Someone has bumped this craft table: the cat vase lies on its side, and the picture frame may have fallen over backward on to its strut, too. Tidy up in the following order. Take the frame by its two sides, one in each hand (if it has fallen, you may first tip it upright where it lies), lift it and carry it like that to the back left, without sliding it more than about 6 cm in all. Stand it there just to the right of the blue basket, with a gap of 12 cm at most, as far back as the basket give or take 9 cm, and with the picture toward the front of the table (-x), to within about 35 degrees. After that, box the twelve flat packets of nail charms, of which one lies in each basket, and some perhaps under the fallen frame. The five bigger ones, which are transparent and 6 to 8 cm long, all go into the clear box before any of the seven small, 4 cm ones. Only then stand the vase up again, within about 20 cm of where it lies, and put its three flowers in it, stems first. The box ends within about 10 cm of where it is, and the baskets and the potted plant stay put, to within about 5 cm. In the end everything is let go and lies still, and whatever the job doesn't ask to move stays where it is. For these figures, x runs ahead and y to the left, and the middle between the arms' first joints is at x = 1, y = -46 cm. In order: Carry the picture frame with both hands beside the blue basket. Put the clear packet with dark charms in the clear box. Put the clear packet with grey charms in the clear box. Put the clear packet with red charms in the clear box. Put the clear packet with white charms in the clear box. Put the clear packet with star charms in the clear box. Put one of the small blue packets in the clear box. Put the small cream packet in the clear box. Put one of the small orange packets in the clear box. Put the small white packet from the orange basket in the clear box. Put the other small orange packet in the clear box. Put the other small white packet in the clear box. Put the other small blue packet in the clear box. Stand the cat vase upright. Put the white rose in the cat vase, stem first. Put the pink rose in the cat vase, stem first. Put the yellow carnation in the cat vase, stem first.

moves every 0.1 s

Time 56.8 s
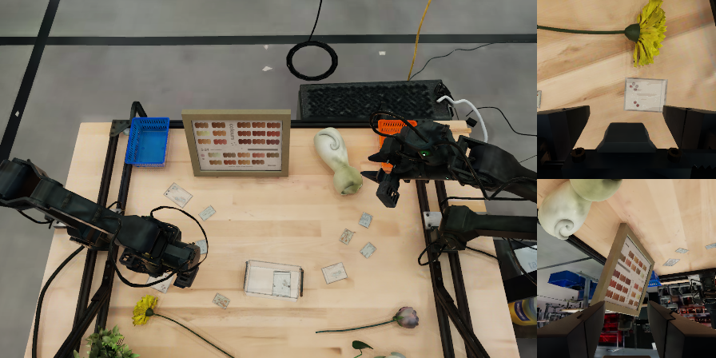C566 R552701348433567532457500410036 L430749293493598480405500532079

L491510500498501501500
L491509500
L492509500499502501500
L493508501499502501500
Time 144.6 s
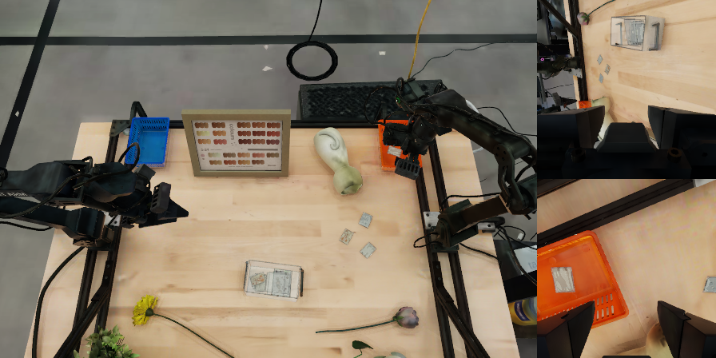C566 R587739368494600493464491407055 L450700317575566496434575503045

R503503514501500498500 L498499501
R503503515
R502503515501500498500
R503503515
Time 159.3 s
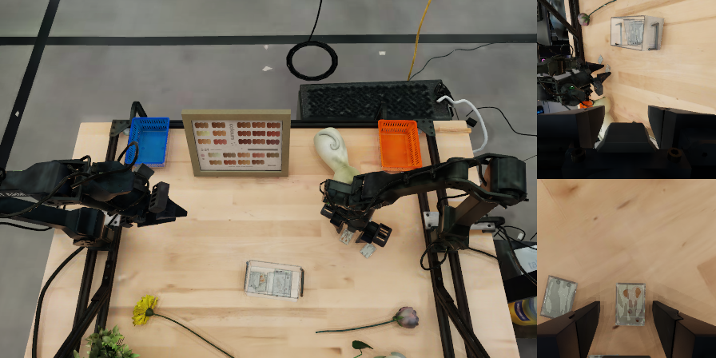C566 R550761322490597477414503551045 L449700317575566496434575503045

hold
hold
hold
hold
R499500500500500500460
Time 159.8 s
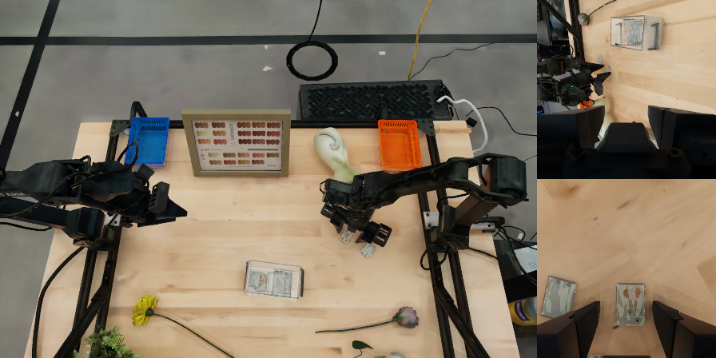C566 R550761322490597477414503552039 L449700317575566496434575503045

R500500500500500500460
R500499499500500500467
R500500500500500500475
R500500500500500500475
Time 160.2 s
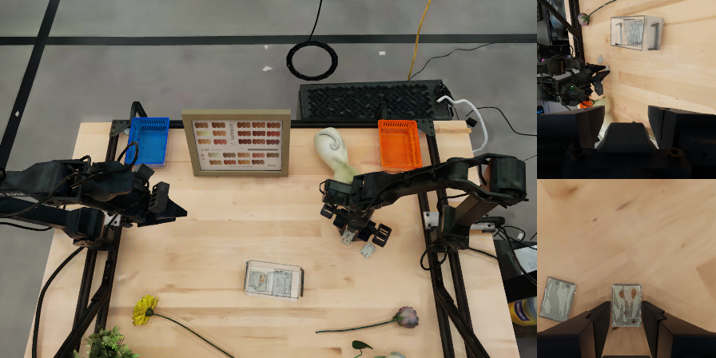C566 R550761322490597477414503551026 L449700317575566496434575503045

R499500501500500500475
hold
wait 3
R495486497501499501490
R490473494502498501490
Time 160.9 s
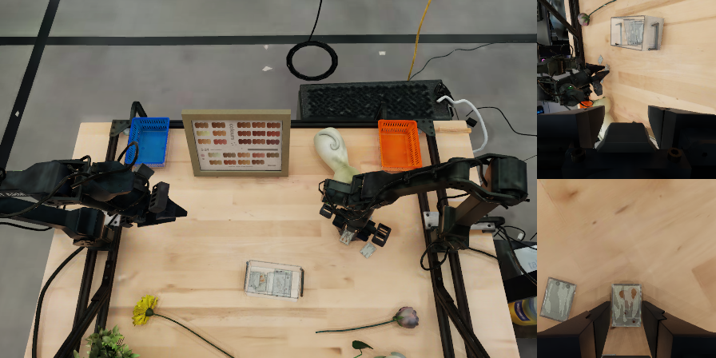C566 R549758321490597477414503550026 L449700317575566496434575503045

R480466490504496502490
R473467487505494502490
R470467486506494503490
R472469485506494503490
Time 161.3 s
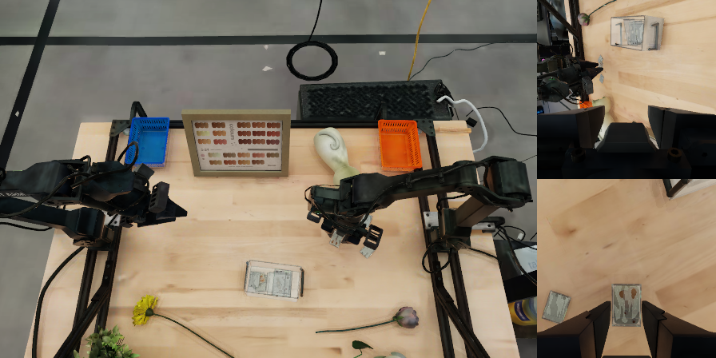C566 R539746316489598484410497543026 L449700317575566496434575503045

R473474485505494503490
R472478485504494502490
R472484486505494502490
R470486485505495502490
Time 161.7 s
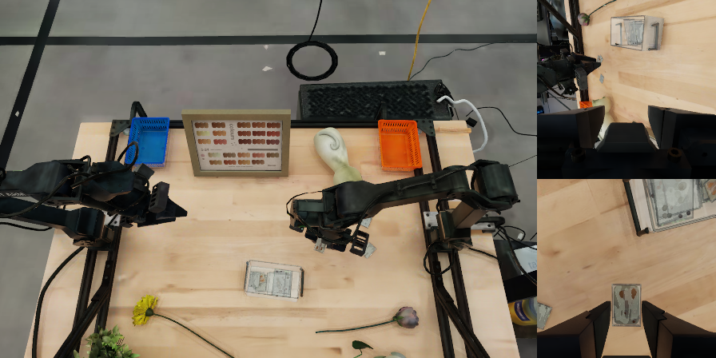C566 R528739311488599489407492535026 L449700317575566496434575503045

R469490484505495502490
R469492483505494502490
R468496484505494503490
R468498483504495503490
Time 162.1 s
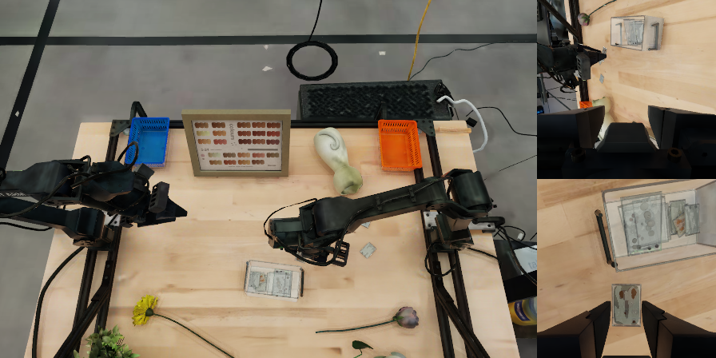C566 R515737304486599495404488527026 L449700317575566496434575503045

R467498483504495502490
R468498484504495502490
R468498483504495502490
R467499483504495502490
